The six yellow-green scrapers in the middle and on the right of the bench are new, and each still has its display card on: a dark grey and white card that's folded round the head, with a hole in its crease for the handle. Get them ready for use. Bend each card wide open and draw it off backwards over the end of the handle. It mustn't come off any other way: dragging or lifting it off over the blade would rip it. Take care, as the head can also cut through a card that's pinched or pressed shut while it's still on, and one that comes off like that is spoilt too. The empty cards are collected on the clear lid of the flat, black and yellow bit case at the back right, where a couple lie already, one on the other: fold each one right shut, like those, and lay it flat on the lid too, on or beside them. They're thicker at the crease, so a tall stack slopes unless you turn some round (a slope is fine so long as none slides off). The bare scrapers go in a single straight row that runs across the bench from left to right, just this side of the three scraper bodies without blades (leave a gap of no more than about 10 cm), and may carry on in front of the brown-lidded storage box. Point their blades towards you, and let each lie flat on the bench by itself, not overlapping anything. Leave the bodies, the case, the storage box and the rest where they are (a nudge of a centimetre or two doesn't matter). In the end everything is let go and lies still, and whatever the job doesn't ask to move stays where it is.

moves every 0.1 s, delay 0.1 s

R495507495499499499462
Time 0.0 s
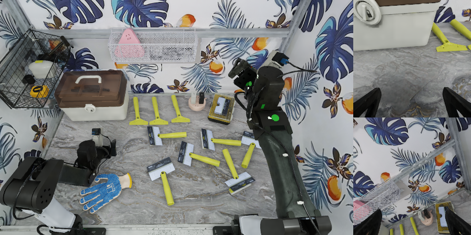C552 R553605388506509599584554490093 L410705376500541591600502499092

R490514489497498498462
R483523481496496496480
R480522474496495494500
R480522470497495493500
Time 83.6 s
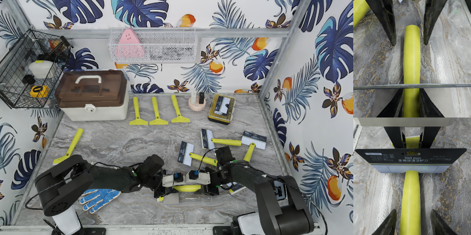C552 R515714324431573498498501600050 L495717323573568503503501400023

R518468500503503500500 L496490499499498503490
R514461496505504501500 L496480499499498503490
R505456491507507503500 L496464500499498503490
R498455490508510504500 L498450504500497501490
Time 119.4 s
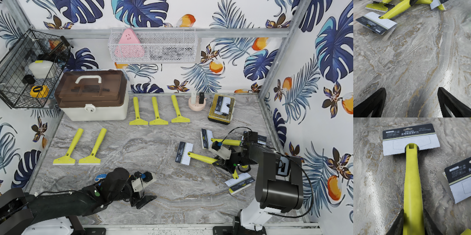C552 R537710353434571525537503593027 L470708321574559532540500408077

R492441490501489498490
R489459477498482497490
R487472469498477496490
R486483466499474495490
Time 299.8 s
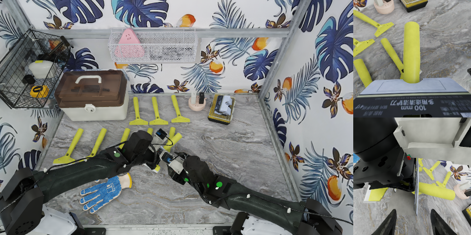C552 R489680340444544571557458571050 L479686351550568553572500431023

R501494518506506505500
R501495516505506504500
R501493514505506504500
R501493514505506504500
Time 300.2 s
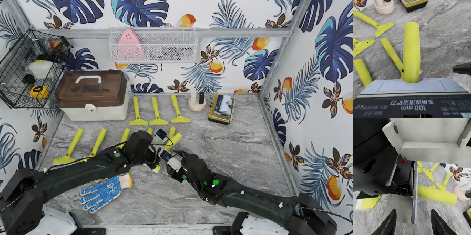C552 R488681343445543571557458570050 L479686351550568553572500431023

R502493515505507504500
R502492514505507504500
R503489513506506505500
R504487512506506505500
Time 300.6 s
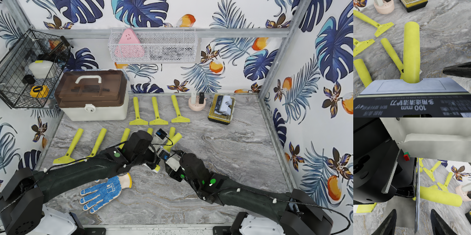C552 R487683344445544571557458571050 L479686351550568553572500431023

R505486511506506505500
R505488509505506504500
R506489509505507503500
R506490509505507503500
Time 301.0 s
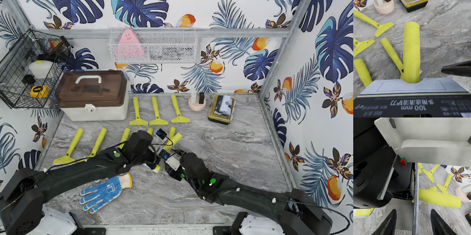C552 R487682345444542571558458570050 L479686351550568553572500431023

R506490509505507503500
R506490509505507503500
R506490510505507504500
R506490510505507504500
R507490510505507503500
R506491509504506503500
R506491509504506503500
R506491508504506503500
R507491509504507503500
R507491509504507503500
R507491509504507503500
R507491509504507503500
R507491509504507503500
R506492508504506503500
R506492508504506502500
R506492508504506502500
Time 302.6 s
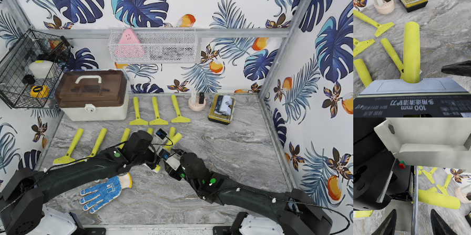C552 R486682345444541571558458570050 L479686351550568553572500431023

R506493508504506502500
R506493508504506502500
R506493508504506502500
R506493508504506502500
R507493507504506502500
R506495506503505502500
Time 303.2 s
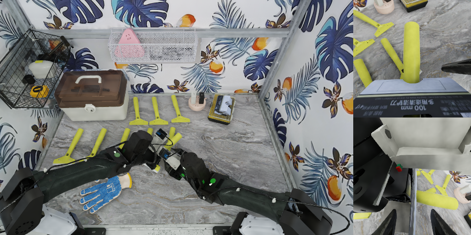C552 R486681345444540573559458569050 L479686351550568553572500431023

R506497505502505501500
R506497505502504501500
R506498505502504501500
R505497504502504501460
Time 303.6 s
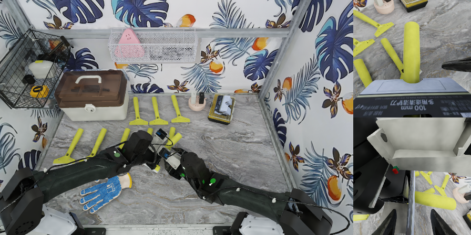C552 R487681346444539573560458568050 L479686351550568553572500431023

R504496504502504501460
R504495503502504501468
R505495504502504501489
R505495504502504501500
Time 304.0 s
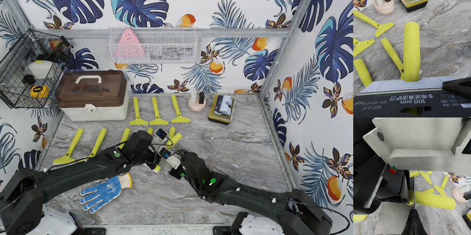C552 R487680346445539573560458568001 L479686351550568553572500431023

R505495504502504501500
R505494505502504501500
R506494506502504501500
R511491511502504501500
R516489515502503501500
R522488521501503501500
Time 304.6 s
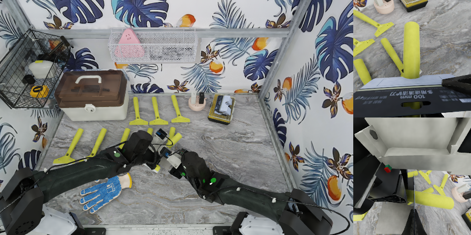C552 R488680347445539574561458567001 L479687351550568553572500431023

R524487523
R524488523
R526489525
R529488527
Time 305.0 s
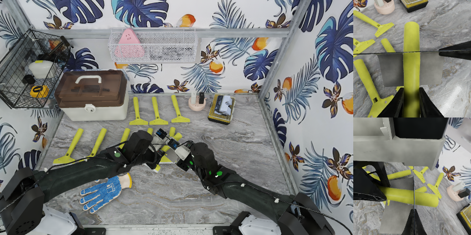C552 R495678354445539574562459567001 L480687351550568553573500431023

R529488528
R526487528
R526487529502500500500 L498500500
R516489521
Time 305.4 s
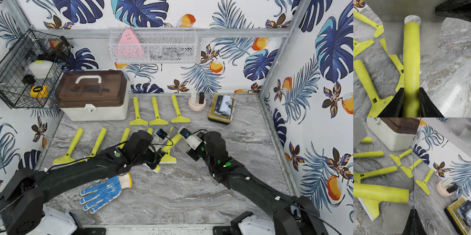C552 R506676365449539577565459563001 L480687351551568553572500430023

R515492521501503502500
R518493525500508503500
R517492525500510503500
R522490530501515505500 L507503504500496499490
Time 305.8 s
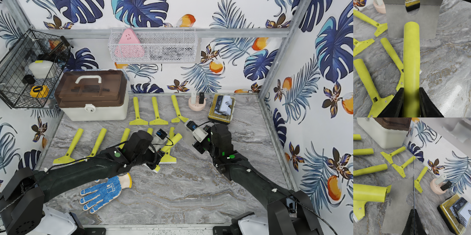C552 R512676372453540579568459561001 L479687351550569553572501431023

R525489534502519506500 L514507508500493499490
R524490531502518506500 L515508510500493500490
R526489532502520506500 L524514514500490499490
R526487531503520506500 L530517518501487499490
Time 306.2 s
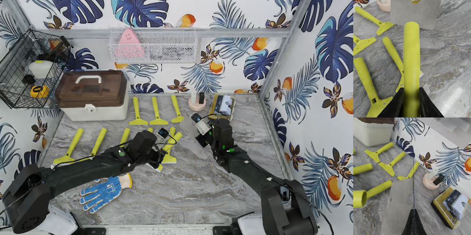C552 R517677380462540583576463553001 L481689353546570555576501435023

R527486534503521507500 L537519523502484498490
R522488526504517506500 L528513518502487498490
R523489525503517506500 L525512519502485498490
R524489525503518506500 L526512521503483498490
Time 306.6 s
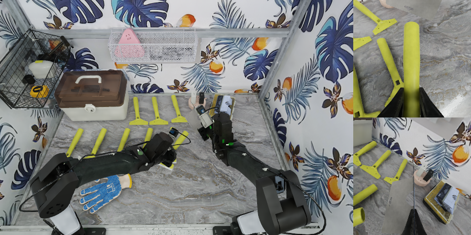C552 R523676388473540588584466542001 L490695358538571560583501445023

R528488531503521506500 L534518524502482498490
R523488525503517505500 L524520515501486500490
R523490524503518505500 L521523514500485501490
R525490525503519505500 L521523516500484501490
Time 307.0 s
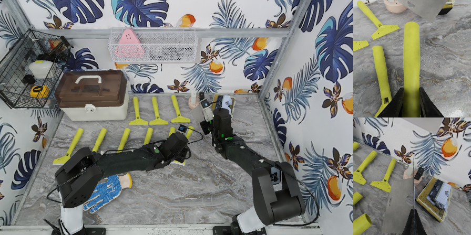C552 R528676395484540590590469530001 L500699365531568566590500457023

R528491530503521505500 L529525520501482501490
R525492523502518505500 L519526512500486502490
R528493525502520505500 L514533508499486504490
R532494528501522506500 L513536509498485504490
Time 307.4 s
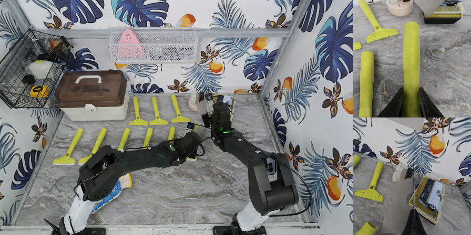C552 R533675402495539592595472517001 L510703371523567571596499470023

R530496527501521505500 L513531510499487504490
R533499528499523505500 L505536503499491504490
R535501528499525506500 L495538496498494506490
R531499525499522505500 L495533496499496505490
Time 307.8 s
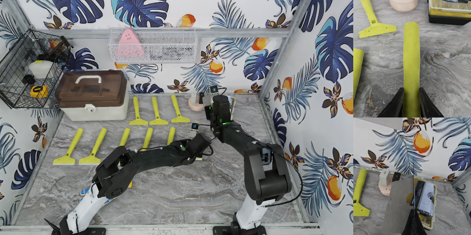C552 R540673412509538592597476500001 L515709375516567572598498481023

R534502524499524505500 L496530496499498505490
R536505524498525506500 L497528496500499504490
R529504519499521505500 L498523496500499503490
R524512512499517503500 L498520496500499503490
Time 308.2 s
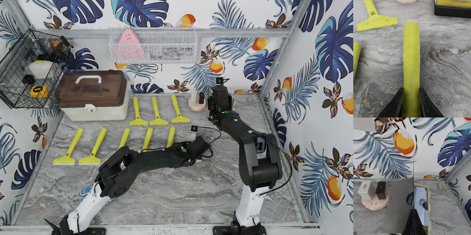C552 R547673422524540589597481482001 L514713375514568572598499483023

R519520504498514502500 L497521495500500504490
R516524503497511497500 L496521495500500505490
R513526502497508492500 L496522495500500505490
R513523500496507485500 L495522494499500505490
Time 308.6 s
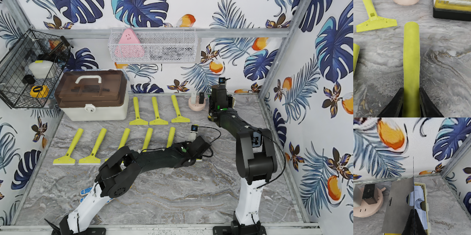C552 R551679424532543585595481474001 L515713376514567573599497483023

R513520498495505479500 L495522494499500505490
R512520497494505474500 L495523494499500506490
R509521496492504472500 L495523494499500506490
R505520497492504471500 L495522494499500505490
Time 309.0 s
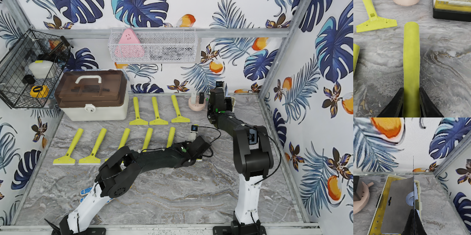C552 R554686425542540582588461474001 L515713376514567573599497483023

R504518497492504472500 L495522494499500505490
R505514496494504478500 L495522494499500505490
R506512495494504480500 L495522494499500505490
R506510495495504482500 L495522494499500505490
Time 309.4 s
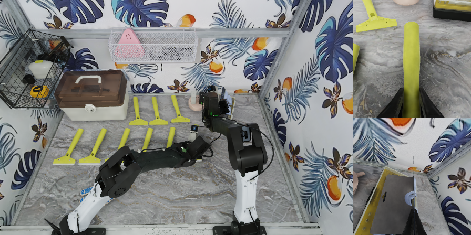C552 R553690426548536580579442478001 L514713376514567573599498483023

R505511495495504482500 L496520494499500505490
R504512495495504485500 L497513496499500504490
R503513494495504486500 L498508497
R503512494496504486500 L499508497
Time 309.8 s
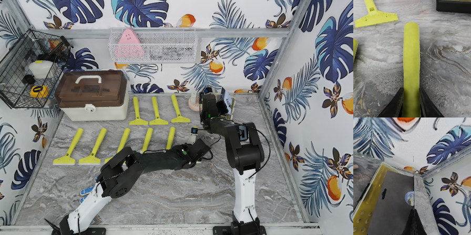C552 R554691426553531579569431481001 L514716375512567573599500483023

R503510494497504489500 L499508497
R503509494498504492500 L499508497
R504507494499504495500 L499508497
R503507495499504497500 L499508497
